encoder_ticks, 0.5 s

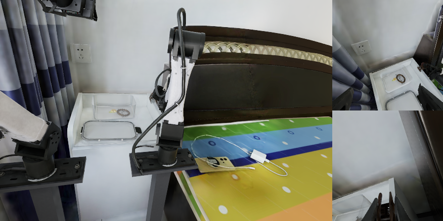R joints -18 95 12 76 -23 24, 363 -226 133, 99 9 -11, 4 -90 -44, 22. L joints -21 55 86 -57 -1 0, 248 90 422, 85 -31 -43, -34 -94 0, 92. Camera -413 -2 431, 84 -31 -44, -28 -95 14
1845,3131,2181,2917,1792,2322,22,1806,2673,3028,1401,2039,2047,92

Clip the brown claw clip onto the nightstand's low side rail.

1845,3170,2174,2940,1790,2326,14,1806,2673,3028,1401,2039,2047,92
